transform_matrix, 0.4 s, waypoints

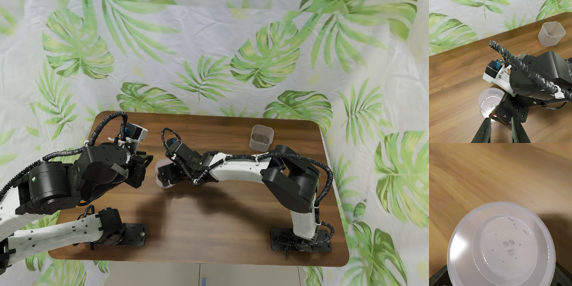R 210 146 59, 23 58 -78, 55 -74 -39, 90. L 157 176 280, 70 -38 -61, -45 -89 4, 20. Camera -122 -2 835, 51 -1 -86, 3 -100 3
right matrix: 0.803 0.548 0.233 0.210 0.336 -0.740 0.583 0.146 0.492 -0.390 -0.779 0.059; gripper: 0.090
left matrix: 0.557 -0.452 0.697 0.157 -0.248 -0.891 -0.379 0.176 0.793 0.038 -0.609 0.280; gripper: 0.020

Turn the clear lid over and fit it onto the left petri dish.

right matrix: 0.804 0.544 0.241 0.211 0.350 -0.760 0.547 0.144 0.481 -0.356 -0.801 0.053; gripper: 0.087
left matrix: 0.591 -0.411 0.694 0.157 -0.271 -0.911 -0.309 0.187 0.760 -0.005 -0.650 0.275
